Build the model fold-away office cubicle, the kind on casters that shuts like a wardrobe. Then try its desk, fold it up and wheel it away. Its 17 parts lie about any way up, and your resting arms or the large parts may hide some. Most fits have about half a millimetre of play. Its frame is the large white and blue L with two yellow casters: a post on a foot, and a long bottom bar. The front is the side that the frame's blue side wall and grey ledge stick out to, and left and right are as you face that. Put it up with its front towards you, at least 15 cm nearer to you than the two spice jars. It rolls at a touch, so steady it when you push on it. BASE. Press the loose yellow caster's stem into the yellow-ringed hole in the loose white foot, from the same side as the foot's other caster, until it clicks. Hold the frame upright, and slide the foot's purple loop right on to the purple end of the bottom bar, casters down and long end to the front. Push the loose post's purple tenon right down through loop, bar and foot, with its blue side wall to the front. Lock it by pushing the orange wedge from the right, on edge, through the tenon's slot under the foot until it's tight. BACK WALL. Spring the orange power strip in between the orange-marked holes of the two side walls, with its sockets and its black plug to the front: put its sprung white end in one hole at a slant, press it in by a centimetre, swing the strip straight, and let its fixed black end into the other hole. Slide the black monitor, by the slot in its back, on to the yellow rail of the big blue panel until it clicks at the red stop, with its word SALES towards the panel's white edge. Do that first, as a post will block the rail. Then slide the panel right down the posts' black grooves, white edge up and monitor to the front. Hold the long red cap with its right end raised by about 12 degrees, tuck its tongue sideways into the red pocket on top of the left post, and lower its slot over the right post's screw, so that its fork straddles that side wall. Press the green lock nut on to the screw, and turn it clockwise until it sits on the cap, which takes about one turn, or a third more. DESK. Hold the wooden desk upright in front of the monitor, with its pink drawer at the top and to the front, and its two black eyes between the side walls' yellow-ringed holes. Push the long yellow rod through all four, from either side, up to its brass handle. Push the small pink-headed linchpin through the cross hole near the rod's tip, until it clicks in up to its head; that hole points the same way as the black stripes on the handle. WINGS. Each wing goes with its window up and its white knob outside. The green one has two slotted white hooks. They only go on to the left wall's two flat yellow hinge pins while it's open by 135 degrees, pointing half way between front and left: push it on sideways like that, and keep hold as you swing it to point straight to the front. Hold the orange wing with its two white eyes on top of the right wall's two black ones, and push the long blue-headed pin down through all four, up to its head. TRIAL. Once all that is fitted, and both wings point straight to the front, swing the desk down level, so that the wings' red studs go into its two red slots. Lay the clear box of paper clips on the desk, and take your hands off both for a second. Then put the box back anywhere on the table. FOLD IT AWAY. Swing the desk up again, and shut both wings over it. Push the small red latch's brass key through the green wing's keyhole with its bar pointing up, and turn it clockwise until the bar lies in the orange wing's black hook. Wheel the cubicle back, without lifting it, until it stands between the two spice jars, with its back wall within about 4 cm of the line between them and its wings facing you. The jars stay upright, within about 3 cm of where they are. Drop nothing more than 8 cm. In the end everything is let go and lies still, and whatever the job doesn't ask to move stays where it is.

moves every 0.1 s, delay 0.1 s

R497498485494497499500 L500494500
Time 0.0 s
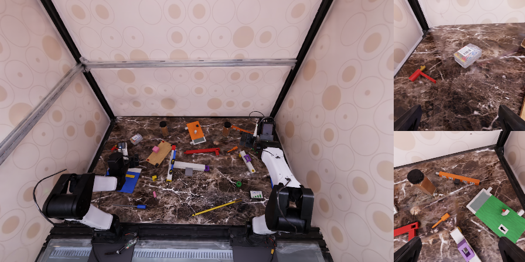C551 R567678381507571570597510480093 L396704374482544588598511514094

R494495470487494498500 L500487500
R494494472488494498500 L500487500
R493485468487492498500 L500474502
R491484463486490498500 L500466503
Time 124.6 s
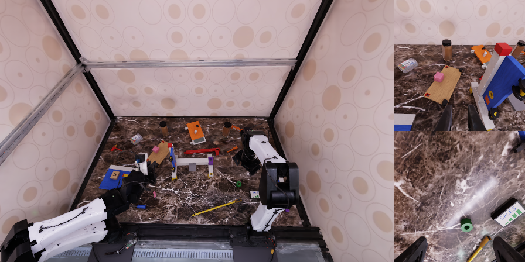C551 R560701348505600493567491427080 L439675345517532593599494484021

R535497492503477499500 L473522484487528517500
R531497493503479499500 L478522483488526515500
R530497494503479498500 L484515478489528512500
R529498494503479498500 L487506475491531507500
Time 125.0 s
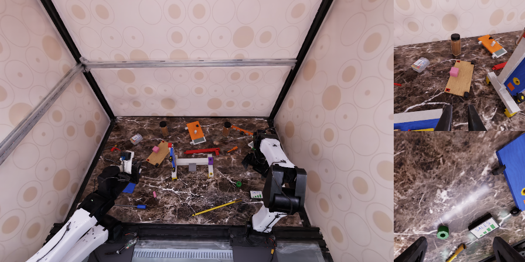C551 R570701345506600493580491440080 L425678343525542587596503471021

R531498493503479498500 L482493475494530503500
R532498492503479498500 L483487477497531501500
R531498493504479498500 L489488479497534499500
R531498493503479498500 L488489481497534498500
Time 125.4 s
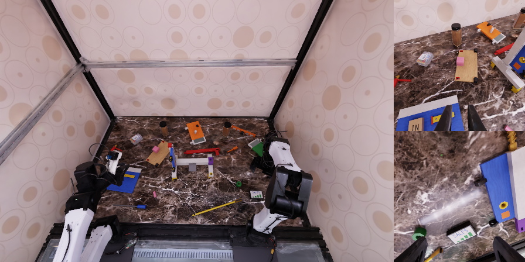C551 R580701341507600494589491455080 L410675340534549580591504459021

R522497497504483498500 L500491483500530497500
R524497496503482498500 L513491484504524497500
R525498495503482498500 L523494484505518497500
R528498494503482498500 L518492488505511498500
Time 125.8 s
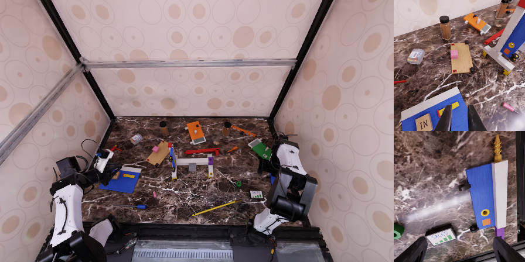C551 R589701338508599494595490469080 L407675338550552570581500442021

R521498496503485498500 L513493492503507498500
R516500499503487498500 L509494494502505498500
R513503500504489498500 L508494495502504498500
R513505500504491498500 L506495497501503498500
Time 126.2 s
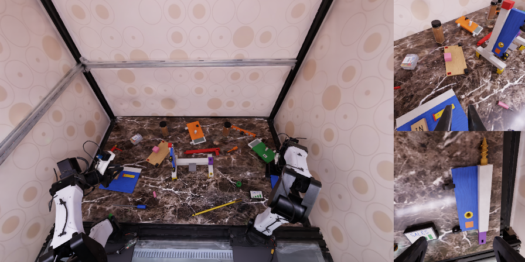C551 R595702336510599495598490481080 L409674337553550568579501438021

R511505500503493498500 L504496498
R510503502504493498500 L502498499
R509503502503494498500
R509505501503495499500
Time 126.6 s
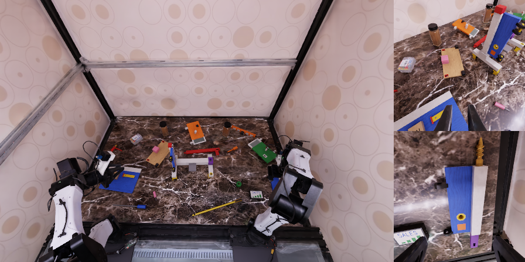C551 R598703335511599496599489487080 L410673336555549568578500437021

R509505501503495499500
R506505502503496499500
R503504503503498500500
R501504503
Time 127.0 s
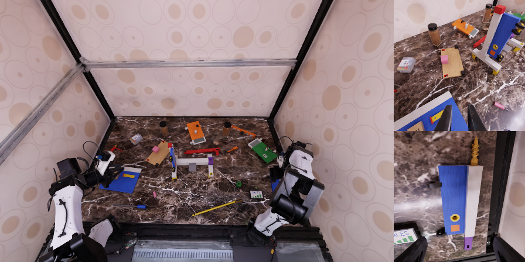C551 R600704334511599497599488491080 L410673336555549568578500437021

R501503503
R500503503
R499503503
R499503503
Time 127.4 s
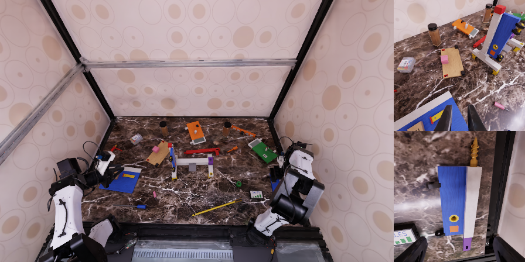C551 R601704334512599498599488491080 L410673336555549568578500437021

R500501503
R500500502
hold
hold
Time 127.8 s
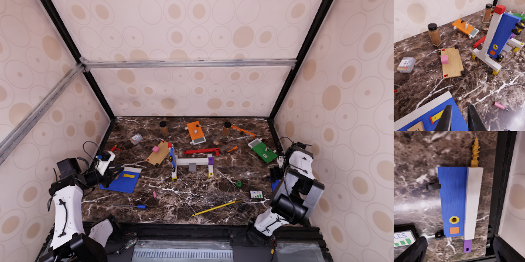C551 R601705334512599498599488491080 L410673336555549568578500437021

hold
hold
hold
R501511499
R502520499
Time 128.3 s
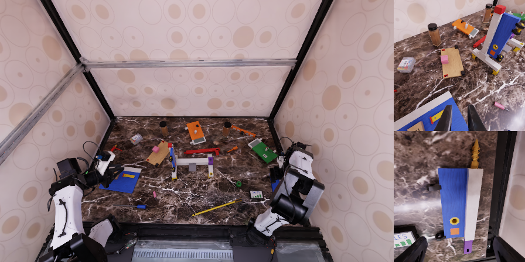C551 R601705334511599499599489490080 L410673336555549568578500437021

R503525499499500499500
R505523502
R506520504
R506516504
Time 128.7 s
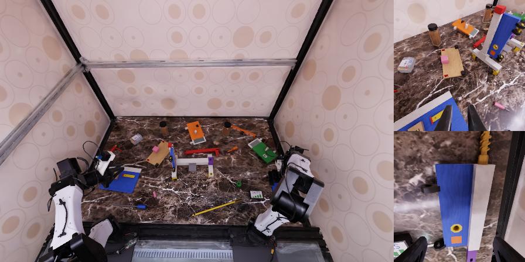C551 R601712333510599498599489490080 L410673336555549568578500437021

R506514503
R505511501
R504510501
R503511500
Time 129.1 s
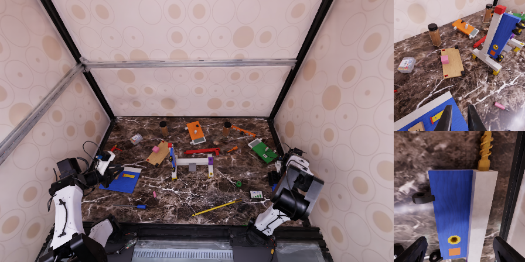C551 R601715334511599499599489490080 L410673336555549568578500437021

R503512500
R503512499
R503509500
R503505500
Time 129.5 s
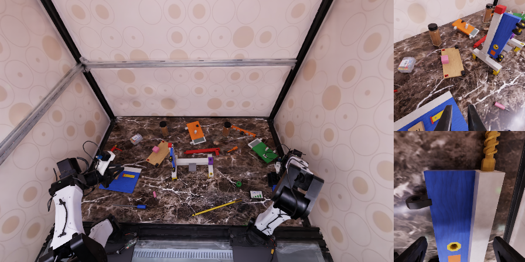C551 R602718334511599499599489490080 L410673336555549568578500437021

R502504500
R502503499
R501503499
R501503498
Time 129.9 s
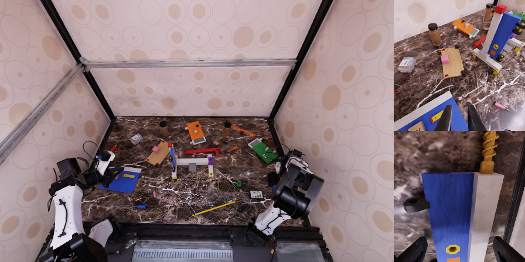C551 R602718334512599499599488490080 L410673336555549568578500437021

R501503499
R501502499
hold
hold
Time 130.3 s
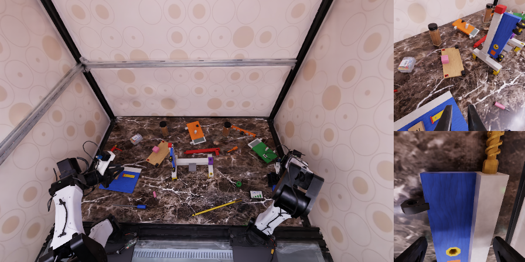C551 R602719334511599498599489491080 L410673336555549568578500437021

R501500500500500500460
R501500500500500500460
R500500500500500500460
R500500500500500500460
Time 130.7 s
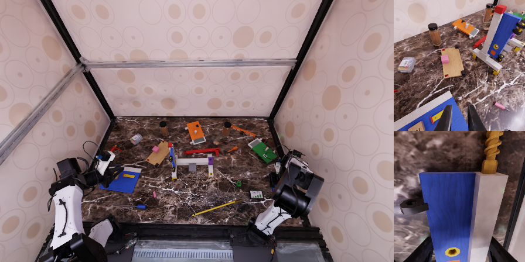C551 R602719334511599498599489491063 L410673336555549568578500437021

R500500500500500500460
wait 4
R500492500
R500485500
R501477501
R501470501
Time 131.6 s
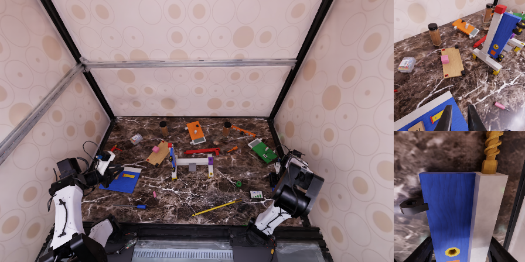C551 R602719333510599497599489491063 L410673336555549568578500437021

R502473503
R503478504503500498490
R502484503
R502486503
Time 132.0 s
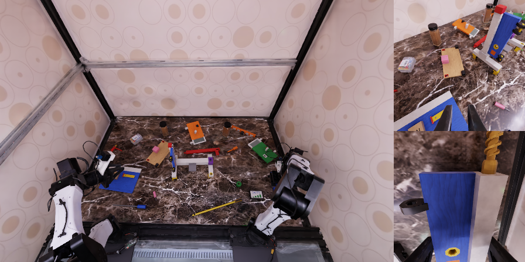C551 R602715333510599496599490491063 L410673336555549568578500437021

R503486504503500498490
R503486505503500498490
R504488505503500498490
R503492504
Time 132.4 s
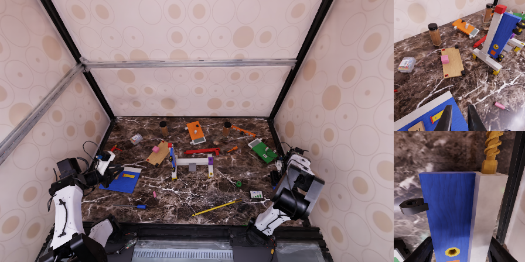C551 R602713334511599498599489491063 L410673336555549568578500437021

R501497501
hold
hold
hold
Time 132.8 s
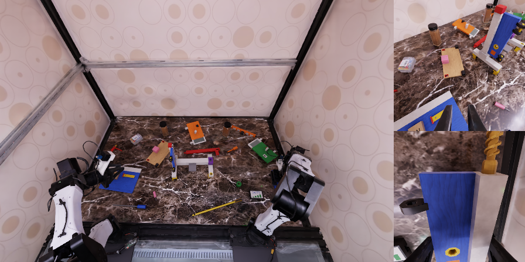C551 R602712334511599498599489491063 L410673336555549568578500437021

hold
R489496504503496503490 L514496504502506499540
R477491506506491506490 L528491509503511498540
R471489507508489507490 L535489511504513497540
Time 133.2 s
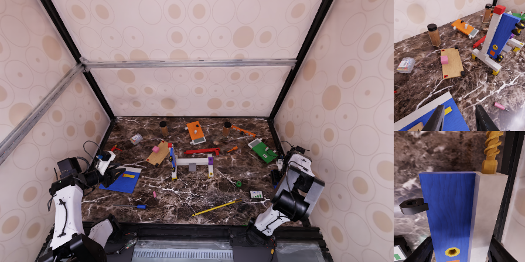C551 R602710334511599500599489492063 L413672337559548565574500433060

R463489508509486510490 L535487514505513497520
R456493507508484512490 L534485517506513496510
R457497505506485513490 L532486517505512497500
R456497505507484513490 L533483517506512497500
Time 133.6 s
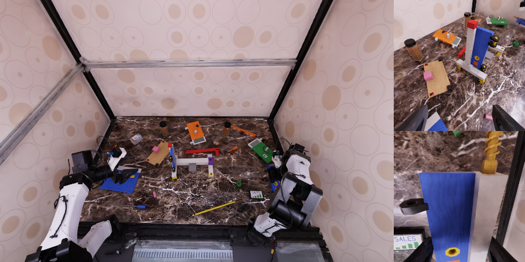C551 R593704338504599512600495504063 L426670340571544555561500421079

R455496506508484514490 L534479518508513496500
R457496506508484513490 L533476518509512497500
R456494507508484513490 L534476518509513496500
R455494506508484514490 L537475517509514496500
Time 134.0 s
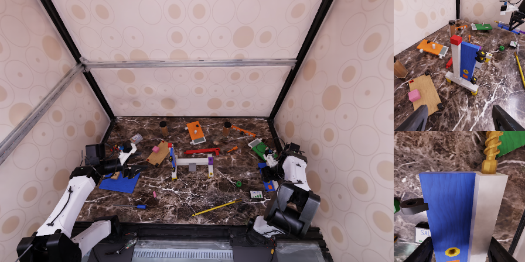C551 R583701339493598520598503519063 L437667344580540545549500413079

R456494505508485513490 L536476515509513495500
R455494505508484514490 L538475514509514495500
R454493506509483514490 L540475513509515494500
R456494506508484514490 L539475512509515494500
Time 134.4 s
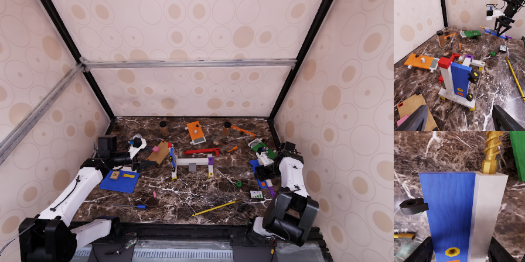C551 R573697342482595527594509533063 L449663348587536534535503407079

R455493506508484514490 L540476511509515494500
R454491506509484515490 L540476510509516494500
R456492505508485514490 L538477510509515494500
R456491505509484515490 L539480510508514494500
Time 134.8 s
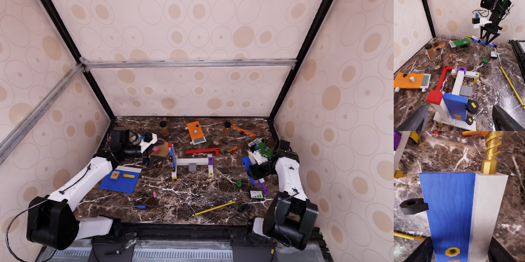C551 R563693344469590531587513547063 L462659352593531522521506402079

R455490506509484515490 L541483508507513494500
R457491506509484514490 L541484507507512495500
R453488507511483515490 L527486505506508496500
R450485509513481516490 L513487503505504496500
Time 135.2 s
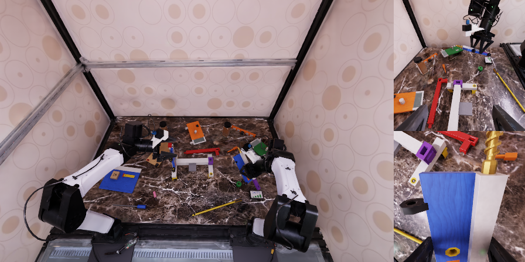C551 R552690346457584533578517560063 L474658354595528512509509401079

R458488507511484514490 L504488502504502497500
R457486508511484515490 L503490501503502497500
R455484509512483516490 L503491500503502498500
R459486508510485514490 L503491500503502498500
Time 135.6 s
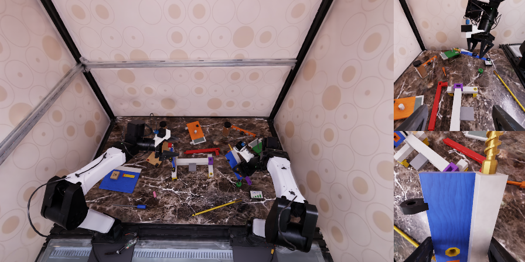C551 R542686348445576533567517573063 L474657354596527512509510401079

R457484509511483515490 L502493500502502498500
R455483510512482516490 L502495500
R460485509511484514490 L501499500
R458482511512484515490
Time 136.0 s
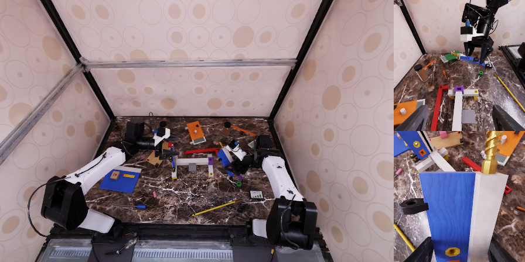C551 R531682349433568530553516583063 L475655354596525511508512401079

R456479512513483516490
R461481511511484515490
R458479511511483516490
R456476512513482516490
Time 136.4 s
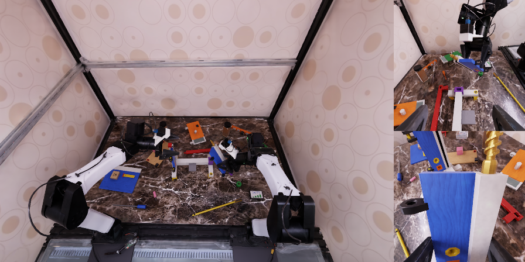C551 R522679351424559526541513590063 L475655354596525510508512401079

R460478510512484515490
R458477510513482516490
R457475510513481516490
R462478508511483515490
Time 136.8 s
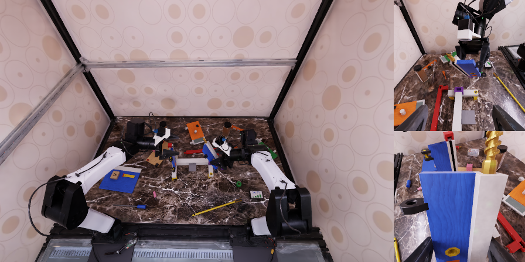C551 R511675354415549520527507596063 L475655354596525510508512401079

R461477506512483515490
R463479504511483515490
R462479504511483515490
R471483503509486512490
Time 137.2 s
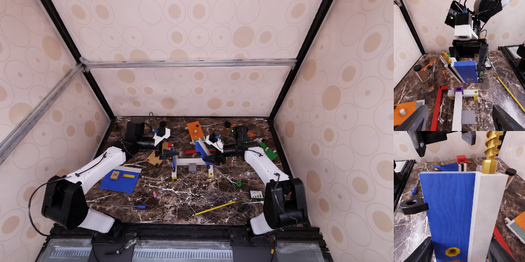C551 R501670356409540512513500599063 L475655354596525510508512401079

R475484502508488511490
R478485502507489510490
R477486501507489510490
R478489500505489509490
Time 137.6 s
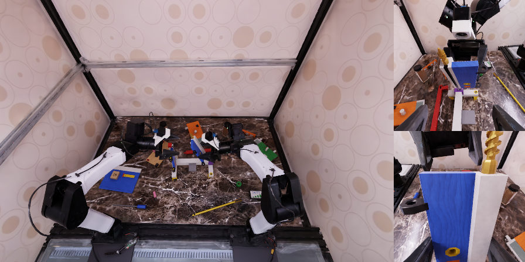C551 R497668357407535508507495600063 L475655354596525510508512401079

R480490500505490509490
R482490500504490509490
R483490499504490508490
R483490499504490508490
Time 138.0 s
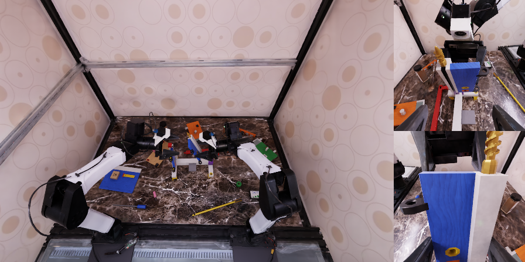C551 R493666358405531505502492600063 L475655354596525510508512401079

R484491498504491507490
R487494497503492507490
R489495497502493506490
R490496497502494506490
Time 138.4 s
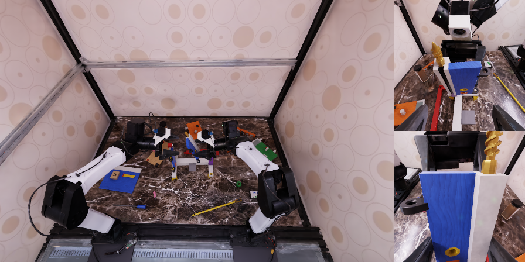C551 R492665358404529503500490599063 L475655354596525510508512401079

R491497497501494505490
R491497497501494505490
R491498496501495505490
R493498497501496504490
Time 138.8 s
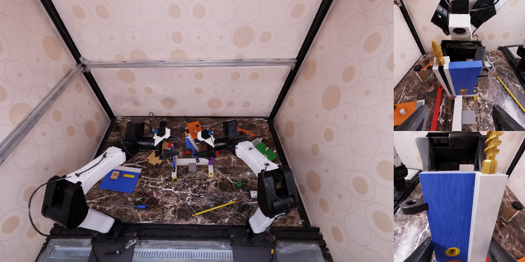C551 R490665358404527501498489599063 L475655354596525510508512401079

R496497498501497503490
hold
R500502499
hold
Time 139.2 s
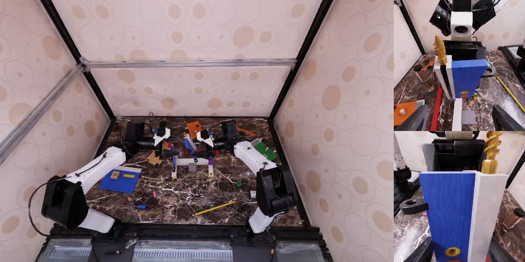C551 R489664357403524498495487599063 L475655354596525510508512401079

hold
hold
L510501500499496501500
L518502500498492501500
L519501500499492501500
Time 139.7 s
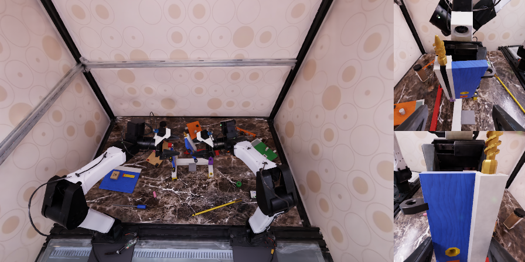C551 R489664357403524498495487599063 L477655354596526511509510401079

L516502503500492501500
L511500507501493500500
L511501506502495500500
L510502506502497499500
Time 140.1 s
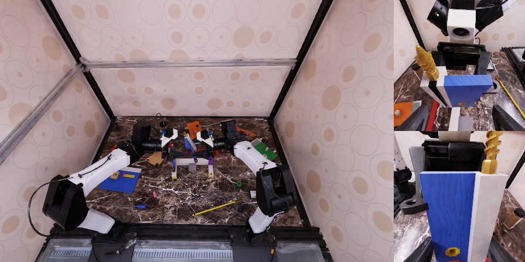C551 R489664357403524498495487599063 L482656354595527515513509401079

L509504506501497500500
L509504506
L510502505
L510500505502498499500
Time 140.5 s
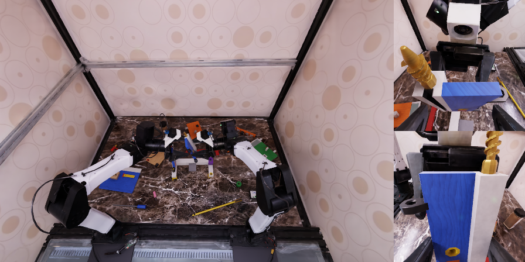C551 R489664357403524498495488599063 L485658354595528515514508401079

L507498505503498499500
L504496505503498499500
L502494504503498498500
L502494504503499498500
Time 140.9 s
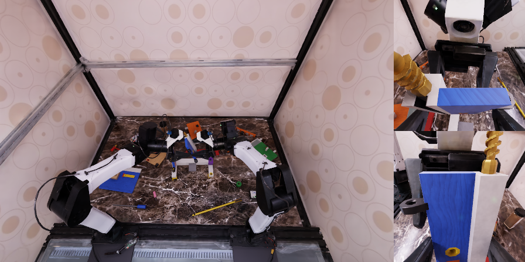C551 R489664357403524498495488599063 L486659355595528516514508401079

L502494503503499499500
L502495503503499499500
L501496503503499499500
L501496502
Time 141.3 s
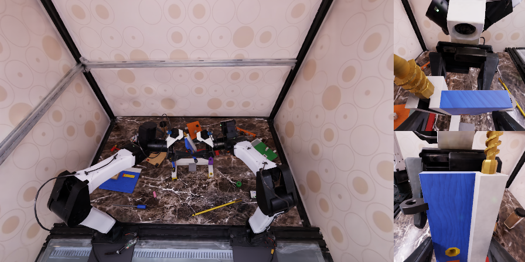C551 R489664357403524498495488599063 L487658355595527517515509402079

L501497501
hold
hold
L500500500500500500460
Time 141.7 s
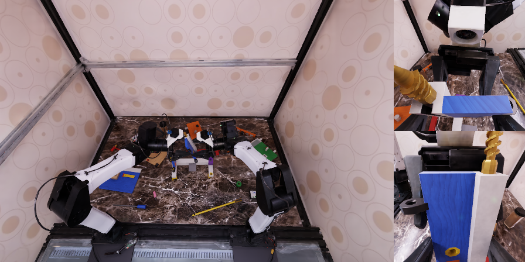C551 R489664357403525498495488599063 L487657356595526518515511402079

L500500500499500500460
L499500500500500500460
L499500500500500500460
L499500500500500500460
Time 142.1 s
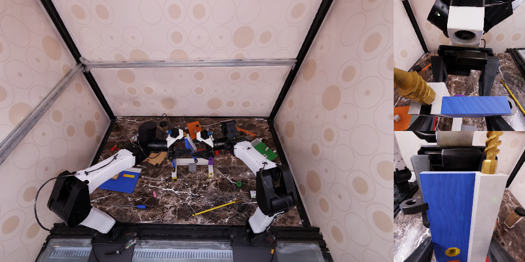C551 R489664357403525498495488599063 L487657356595526517515510402062

hold
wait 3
R500500500500500500516
R500500500500500500516
R500500500500500500515
